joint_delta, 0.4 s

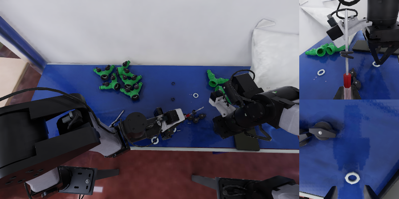R joints 20 79 43 -50 0 -1, 199 -229 35, 4 3 -100, 37 -93 -2, 36. L joints -59 117 31 80 9 8, 218 -89 78, 38 -92 -13, -92 -37 -13, 10. Camera 58 0 549, 43 6 -90, 7 -100 -4

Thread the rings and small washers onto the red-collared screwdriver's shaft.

R500510496499514499499 L500500500500500500490
